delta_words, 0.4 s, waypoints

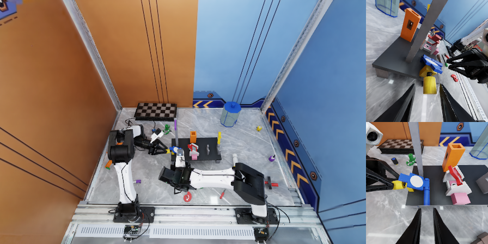R -19 793 376, -1 53 85, 100 0 2, 21. L -114 808 458, 94 30 -17, 2 -55 -84, 46. Camera 897, -1 77 64, 100 1 0

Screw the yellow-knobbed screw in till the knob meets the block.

R right 0 tipaway 0 close 1 L right 3 up 2 near 3 tipnear 4 ccw 1 tipright 2 close 1
